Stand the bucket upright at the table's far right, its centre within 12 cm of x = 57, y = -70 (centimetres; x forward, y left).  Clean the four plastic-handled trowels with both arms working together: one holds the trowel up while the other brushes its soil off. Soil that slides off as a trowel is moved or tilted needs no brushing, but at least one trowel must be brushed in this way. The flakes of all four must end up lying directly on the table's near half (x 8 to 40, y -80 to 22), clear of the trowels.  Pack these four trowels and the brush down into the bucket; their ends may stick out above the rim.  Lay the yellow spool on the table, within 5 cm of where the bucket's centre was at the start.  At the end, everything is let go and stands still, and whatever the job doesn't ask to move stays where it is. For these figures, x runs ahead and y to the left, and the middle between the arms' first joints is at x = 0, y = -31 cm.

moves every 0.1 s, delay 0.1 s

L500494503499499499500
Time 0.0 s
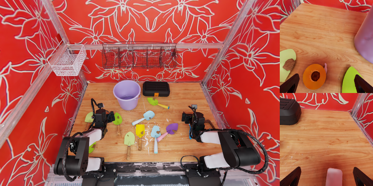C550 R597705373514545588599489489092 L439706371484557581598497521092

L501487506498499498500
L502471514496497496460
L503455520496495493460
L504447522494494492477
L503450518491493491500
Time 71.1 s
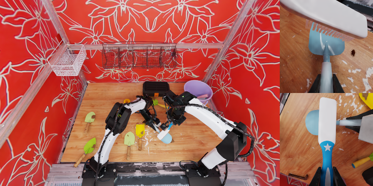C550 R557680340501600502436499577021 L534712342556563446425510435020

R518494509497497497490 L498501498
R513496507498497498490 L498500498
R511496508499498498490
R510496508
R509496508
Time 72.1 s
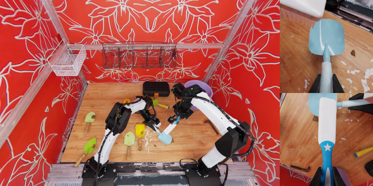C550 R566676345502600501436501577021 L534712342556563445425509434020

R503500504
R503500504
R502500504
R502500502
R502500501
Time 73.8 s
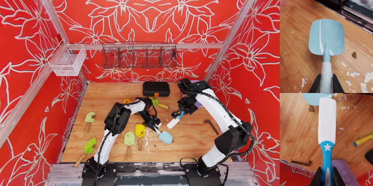C550 R574671352502600507443496582021 L534714341558563448432503427020

R529480522508510501490 L518504515501483501490
R529479524509510501490 L517503516501482501490
R521485519507507501490 L516502516502485500490
R521486519507507501490 L514501515502485499490
R523485520507508501490 L514500515502484498490
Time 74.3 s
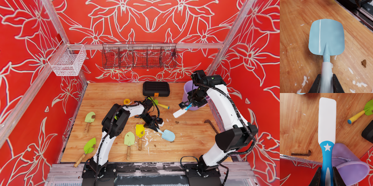C550 R586662361503598518456485589021 L537716343563565458447497415020

R528481526509510501490 L514499516502483498490
R521485521508508501490 L514497516502486498490
R521485520508507501490 L515496517503485497490
R523485521508508501490 L513496517504483497490
R528481527510510502490 L512497516503482497490
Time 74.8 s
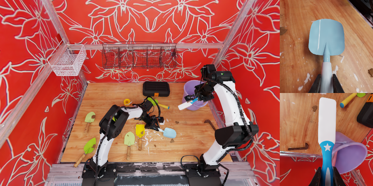C550 R596656368505596526467477592021 L538717344568566468463493407020

R530481529511511502490 L513495519505479497490
R529482529511511502490 L515493523506477496490
R521487524509509502490 L514492522506479496490
R521489524509509502490 L514490524507477495490
R523490526509511503490 L514490526508475495490
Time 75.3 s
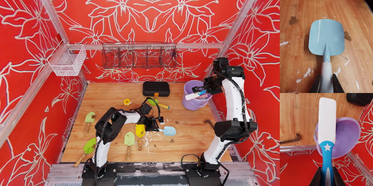C550 R608649378509593536480466592021 L538719345571568484486491401020

R526492530509512502490 L512490525509472495490
R527496532509513502490 L512488527509470494490
R524507531507513501490 L512486528510468494490
R523514532505513500490 L511484530510467494490
R519522534504513499490 L510482530509468494490
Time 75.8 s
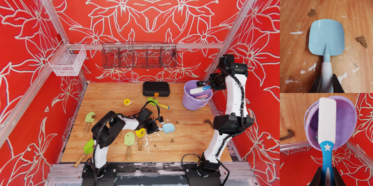C550 R618649386513591539492462592021 L537721347570571507517493402020

R517529536503513498490 L509481530509469493490
R512524530504511498490 L508482528508474493490
R508528527502511498490 L507482526507476493490
R504532527502510498490 L507482524507476494490
R502535528501510498490 L506481522507477494490
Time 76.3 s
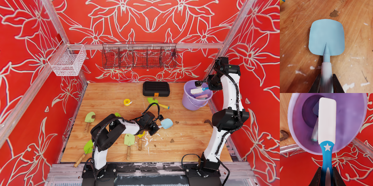C550 R624660394520592534503464593021 L537720350563573529545496411020

R498542527499510498490 L506481521506475494490
R495543527500509498490 L504482521505473494490
R496532521501508498490 L504483521505477494490
R496527519502507498490 L504483521504475495490
R497523518503507498490 L505481522504472495490
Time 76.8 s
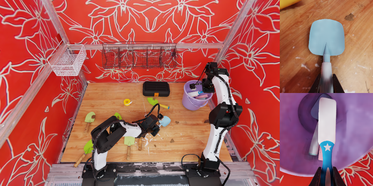C550 R623675399524593526510471595021 L536720351553574542565496424020

R496524516502506499490 L508481524504470494490
R495526515501505499490 L509483525503469494490
R496521513502504499490 L507494525503473495490
R497516510502504499490 L505506523503476497490
R497509509503503500521 L502520518503483498490
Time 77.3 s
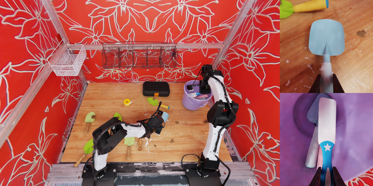C550 R622682402527594523514472595021 L538716354540574554584493446020

R498505509504502500521 L501526514504488499490
R497505509503502500518 L503519514505492498490
R497506508503502500500 L506512514506494496490
R495503506503502501500 L505510511506496497523
R492501505503502502500 L503509510505496498523
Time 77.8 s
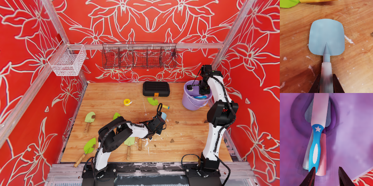C550 R622683403527593524515471594041 L537722356535575557589493454021

R482490500504502507500 L502505509505497499520
R473480497506503511500 L503500509505497499500
R474478497506503511500 L503499509505497499500
R462464493508504516500 L501484510505496499500
R452450490511505521500 L499469511504496499500
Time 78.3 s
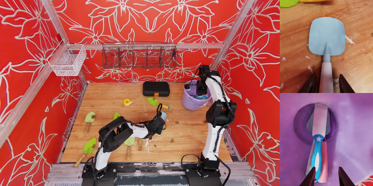C550 R616684403521594525520471594041 L537722356535575557589494454042

R445448489512506523500 L491461517505495498500
R443453487512506524500 L486456523506494497500
R448463488510505522500 L482463526505493497500
R452480489507505521500 L472479529504493500500
R453492491505505521500 L468489528503493501500
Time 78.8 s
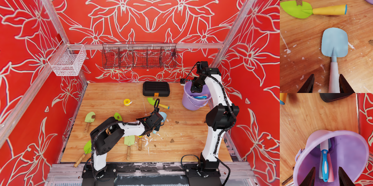C550 R598672400501594533532468589041 L531712358532575558591493459042

R453498494506506521500 L464493529503494501500
R462493499507505517500 L472496522503495501500
R463493502508505517500 L472496522503496501500
R462495504509505518500 L471496523504496501500
R458502501508505520500 L464496527504495501500
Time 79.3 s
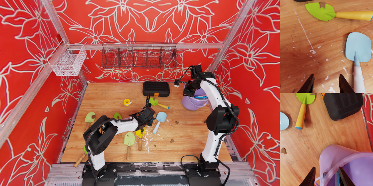C550 R584678396486594532543476587041 L518711365526577559594495466042

R464498502508503517500 L471495525504496501500
R465499505509503518500 L473494524504496500500
R466501507510504519500 L471494524504497501500
R463507504509504520500 L464495526504496501500
R467500506509503517500 L470495524504496501500
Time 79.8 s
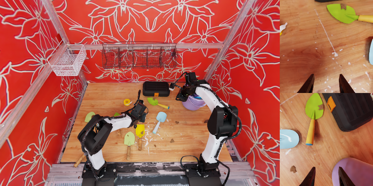C550 R573688393473590533551485585041 L503711372520578559596496473042

R467500509510503518500 L472495523504497501500
R468501511510504519500 L471495523504497502500
R469505508509503520500 L468495525505496502500
R472502508509502518500 L470495523505496502500
R475497511509502517500 L479495519505498501500
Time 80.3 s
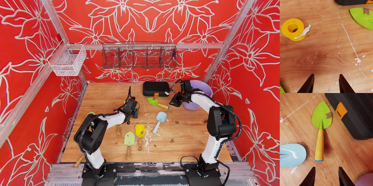C550 R563699392460585535557494582041 L490710378515579559598497480042

R478494512509502515500 L486495516505499501500
R481494511508501514500 L489495515505499501500
R483497508507500512500 L490495514505499501500
R485498507506499510500 L491495514505499501500
R486499506505499509500 L492494514505499501500
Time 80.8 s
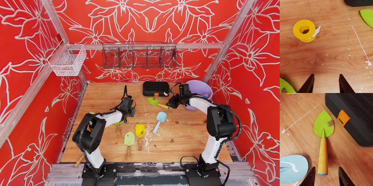C550 R559703393452578540561497579041 L484711380513580559598497482042

R486499505504499509500 L493494514505499501500
R487502504503499508500 L493494514505499501500
R488503503503499508500 L493494515506499501500
R489501503503499507500 L494493515506499500500
R491498502503499506500 L496493514506499500500
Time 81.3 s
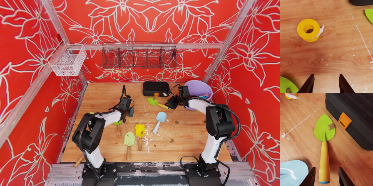C550 R557705394448574542562500578041 L482711381512580558598498482042

R491495503503498505500 L498493513506499500500
R492495502503498504500 L499493513506499500500
R493496502502498504500 L499493513506499501500
R493496501502498504500 L498493513506499501500
R494497501502498503500 L499493513506499500500
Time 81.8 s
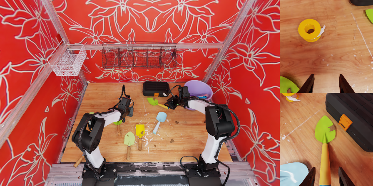C550 R556705395446573543562500578041 L482711381512580558598498482042

R496498500 L499494512506499500500
R498499500 L499496509504499500500
L499498506
L499501503
L500502501
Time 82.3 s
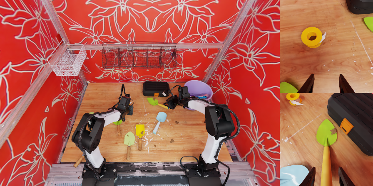C550 R554704395443570543561500579041 L481709384512577563598498483042

L500502500
L501502500
L501502500
L501502500
L500502499
L500502498
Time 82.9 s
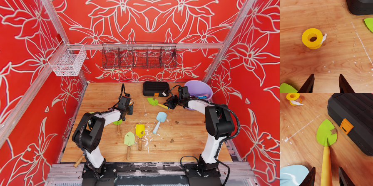C550 R554704395443570543561501580041 L481709384512577563599498483042

L500502498
L500502498
L500502498
L500502498
L500501498
L500501498
L500501498
L500501498
R500506500
R499512500
R499523500
R498529502
R498529503
R498525506
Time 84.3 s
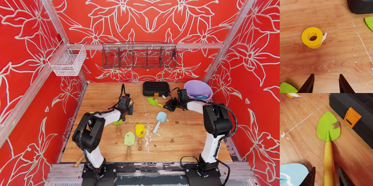C550 R554713393444572540561503579041 L481709384512577562599499483042

R497516508504500501500
R497510509505500501500
R497503508505500501485
R498500506504500500485
R498498505503500500484
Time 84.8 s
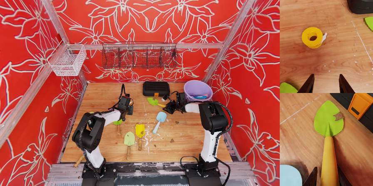C550 R554720393444572541561503579031 L481709384512577562599499483042

R498498505503500500492
R498496504502500500490
R498495504502500500490
R498491504502500500478
R498488504502500500478
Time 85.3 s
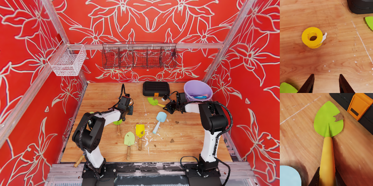C550 R554720394444572541561502579022 L481709384512577562599499483042

R500476502502500500478
R501464501
R510453491501496496490
R519443484502492494490
R526446479504489492490
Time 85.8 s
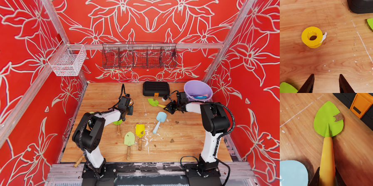C550 R555717390445575537559504580022 L481709384512577562599499483042

R532456474504487491490
R532468468502486491490
R522478473500487493490
R520479470500487494490
R521478468501486493490
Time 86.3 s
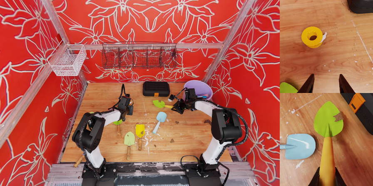C550 R567707382450581531550498587022 L481709384512577562599499483042

R526475465502485493490
R521476471502488494490
R521481467501487494490
R521484463500487493490
R526484458499486491490
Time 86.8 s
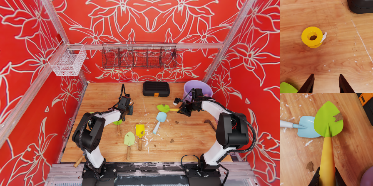C550 R576702372453584525537493593022 L481709384512577562599499483042

R522485465499489493490
R521485463499488492490
R523487460498487492490
R527486455498486491490
R521487462498488493490
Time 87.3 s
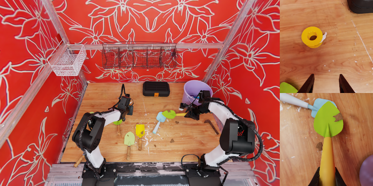C550 R586698361459589519524491597022 L481709384512577562599499483042

R519487460498487491490
R519488456497486489490
R520487457497487489490
R513483462498488485490
R503480469498488481490
